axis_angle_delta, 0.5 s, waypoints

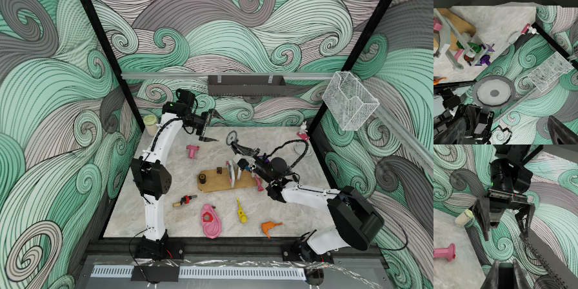R 332 -2 303, 61 75 24, 36 -54 76, 16. L 420 63 313, 11 -86 -51, 75 -26 61, 94. Camera -132 66 861, 65 1 -76, 1 -100 0

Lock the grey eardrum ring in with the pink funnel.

right position: 0.0 4.7 -6.7; rotation: -0.59 0.76 0.27 29.0; gripper: 0.0
left position: 1.3 3.3 -5.3; rotation: 0.78 -0.62 -0.10 25.3; gripper: 9.0
